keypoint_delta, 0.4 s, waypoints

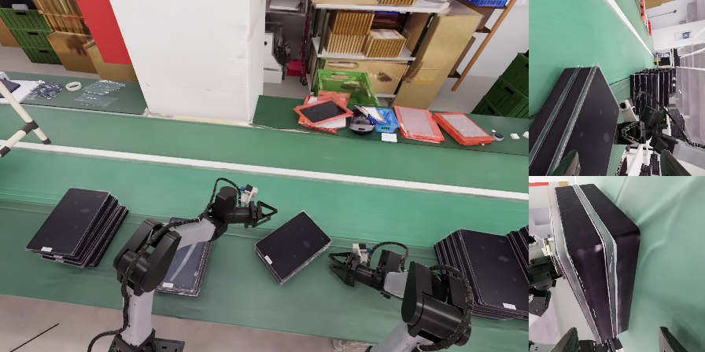R 271 849 340, -79 32 52, 22 95 -24, 61. L 48 748 469, 94 27 20, 30 -94 -14, 61. Camera 890, 2 75 66, 100 -3 0

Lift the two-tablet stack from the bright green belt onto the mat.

R463492475504489508514499525 L505559550503498434506507438
